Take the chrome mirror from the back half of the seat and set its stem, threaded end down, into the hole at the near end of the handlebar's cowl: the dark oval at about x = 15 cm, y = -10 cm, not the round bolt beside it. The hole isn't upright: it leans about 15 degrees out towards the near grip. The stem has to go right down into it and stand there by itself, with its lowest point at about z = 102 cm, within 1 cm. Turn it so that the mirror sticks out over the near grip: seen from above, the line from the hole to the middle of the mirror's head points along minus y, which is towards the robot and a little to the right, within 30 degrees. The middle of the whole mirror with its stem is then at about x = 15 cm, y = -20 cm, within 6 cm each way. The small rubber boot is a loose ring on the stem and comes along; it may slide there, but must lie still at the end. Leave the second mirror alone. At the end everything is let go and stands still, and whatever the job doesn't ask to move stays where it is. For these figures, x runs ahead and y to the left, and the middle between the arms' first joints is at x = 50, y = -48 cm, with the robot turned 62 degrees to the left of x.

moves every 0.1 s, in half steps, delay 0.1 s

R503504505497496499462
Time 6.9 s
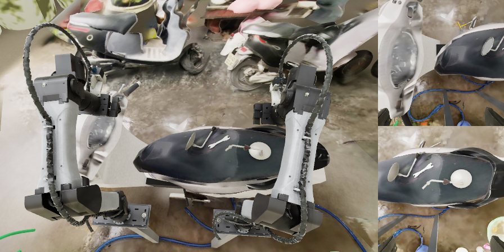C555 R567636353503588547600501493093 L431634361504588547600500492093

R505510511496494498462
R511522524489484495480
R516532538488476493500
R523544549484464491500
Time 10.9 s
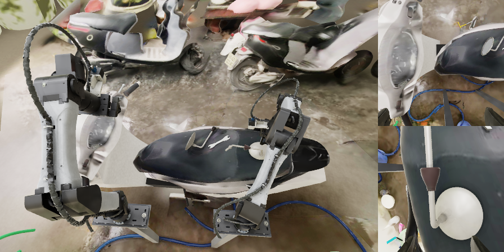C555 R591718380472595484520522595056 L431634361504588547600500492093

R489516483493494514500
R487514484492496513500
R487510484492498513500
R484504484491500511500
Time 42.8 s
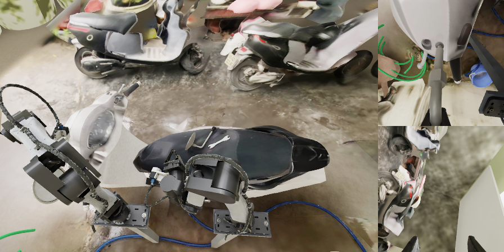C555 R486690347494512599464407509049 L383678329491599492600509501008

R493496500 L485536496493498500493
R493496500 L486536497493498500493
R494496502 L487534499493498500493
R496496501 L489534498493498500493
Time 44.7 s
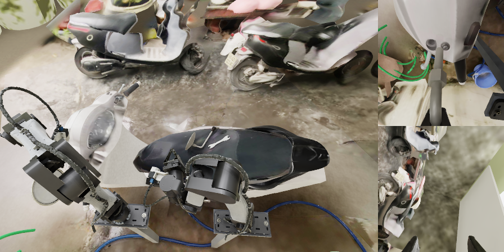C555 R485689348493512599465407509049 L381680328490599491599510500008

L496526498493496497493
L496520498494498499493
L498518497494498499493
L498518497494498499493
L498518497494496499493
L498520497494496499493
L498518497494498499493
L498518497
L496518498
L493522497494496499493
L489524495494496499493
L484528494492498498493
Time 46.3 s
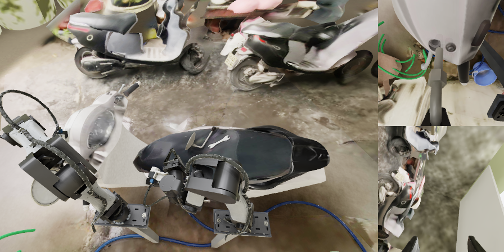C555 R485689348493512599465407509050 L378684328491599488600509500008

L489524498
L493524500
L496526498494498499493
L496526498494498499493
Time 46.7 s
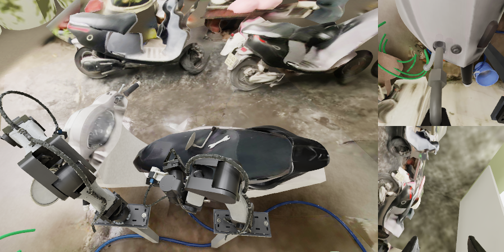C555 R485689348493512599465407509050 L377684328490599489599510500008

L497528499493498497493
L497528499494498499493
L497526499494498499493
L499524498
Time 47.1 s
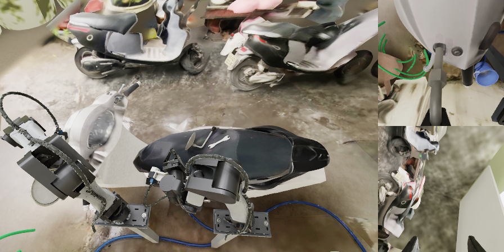C555 R485689348493512599465407509050 L377686328490599488600510500008

L499520498
L499520498494498499493
L499520498494498499493
L499520498494498499493
L499520498494498499493
L501520497494498499493
L501520497494498499493
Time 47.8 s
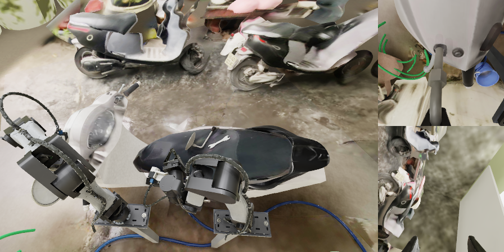C555 R485689348493512599465407509050 L377686328490599488600510500008

L501516497
L499512498
L500512500
L500510500
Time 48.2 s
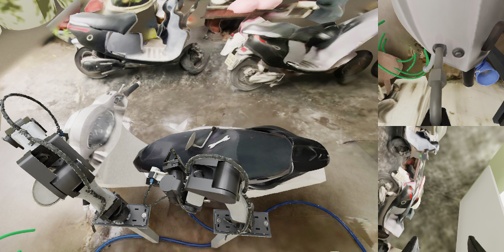C555 R485689348493512599465407509050 L377687328490599487600510500008

L500506500
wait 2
L501504502
L502508503
L502510503
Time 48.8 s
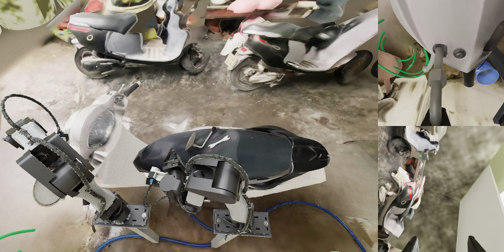C555 R485689348493512599465407509050 L377688327490599486600510500008

L502510503
L501510504
L501510504
L501512504
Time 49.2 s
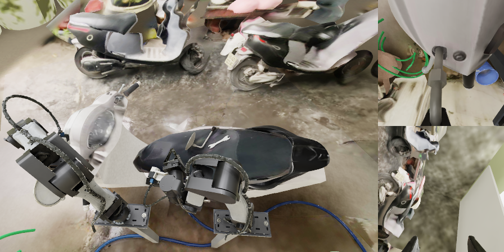C555 R485689348493512599465407509050 L377689328491599486600510501008

L501514504
L501514504
L499516506
L500516507
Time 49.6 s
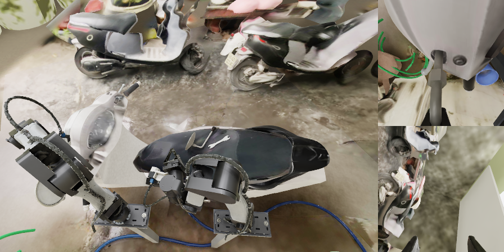C555 R485689348493512599465407509050 L377691328491599486600509501008

L500516507
L500516507
L499516506
L501512504
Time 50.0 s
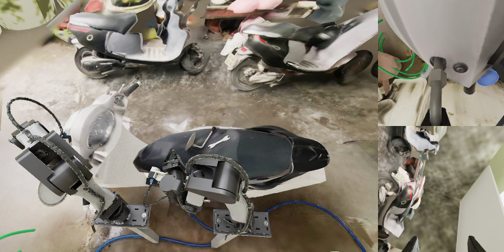C555 R485689348493512599465407509050 L377693329491599486600509500008

L501510504
L499510503
L501510502
L499510503
L501510502
L501510502
L499510503
L499510503
L501510502
L501510502
L502510503
L501510502
L499510503
L499510503
L499510503
L499510503
L499510503
L502510503
L503510501499500498540
L503510501499500498540
L502506503501500497531
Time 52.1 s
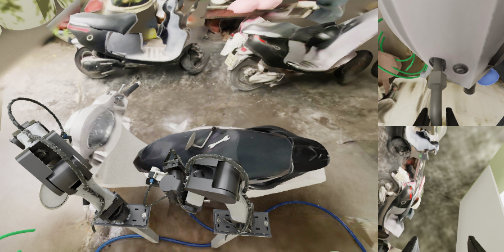C555 R485689348493512599465407509050 L377695328491598484600509500045

L497496507503500501505
L497492507
L498492508
L498492508
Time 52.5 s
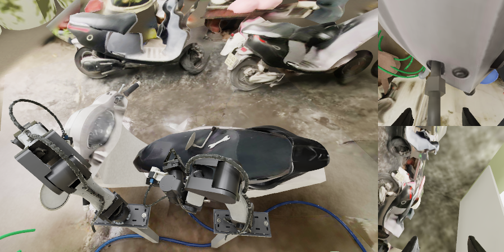C555 R485689348493512599465407509050 L377695328492598484600509500050

L498492508
L498482508
L499472510
L503446512
L503420515
L506402516
L512394511
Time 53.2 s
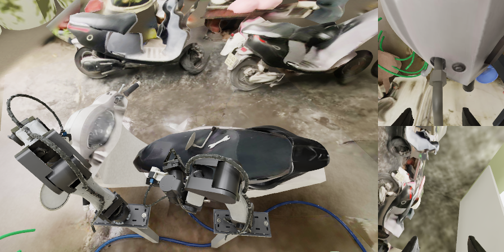C555 R485689348493512599465407509050 L376688331491598484600510500050

L519406504
L522420500
L520444494
L516460494
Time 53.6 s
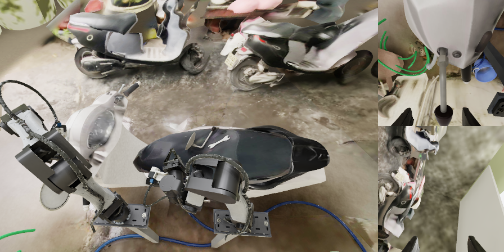C555 R485689348493512599465407509050 L377678332491598484600509500050

L511472495
L507472500506498501500
L504474502507498503500
L504472502508500504500
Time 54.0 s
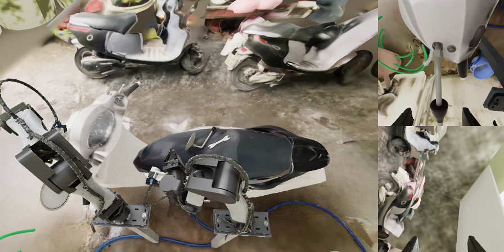C555 R485689348493512599465407509050 L378678331493598482600507500050

L502474503508500504500
L502474503508500504500
L502474503508500504500
L502474503508500504500
L502474503508500504500
L502476503507500503500
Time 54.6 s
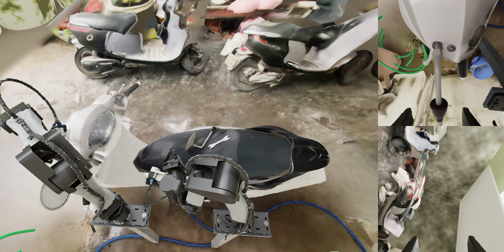C555 R485689348493512599465407509050 L378677331492598483600508500050

L501482502
L501492502
hold
hold
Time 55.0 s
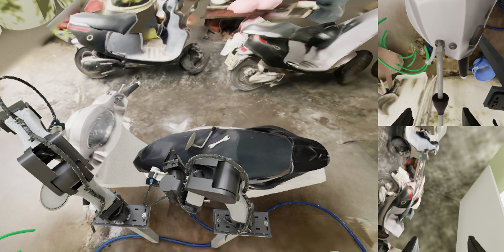C555 R485689348493512599465407509050 L378675331490598485600510501050

hold
hold
hold
hold
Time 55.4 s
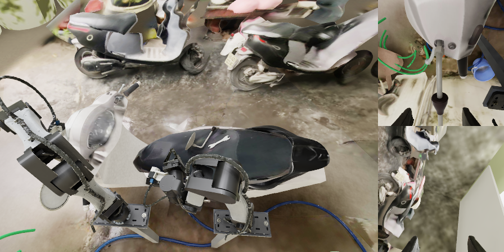C555 R485689348493512599465407509050 L378675331491598485600509501050

hold
hold
hold
hold
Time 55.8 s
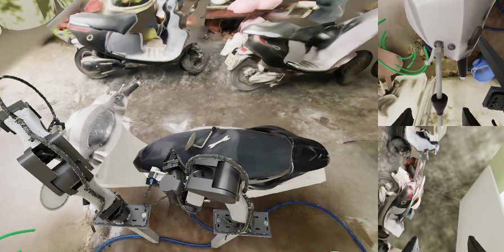C555 R485689348493512599465407509050 L379675332491599485600509501050

hold
hold
hold
hold
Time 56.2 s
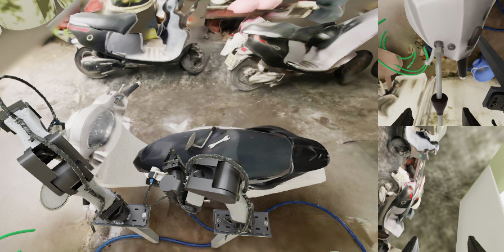C555 R485689348493512599465407509050 L379675332491599485600509501050

done
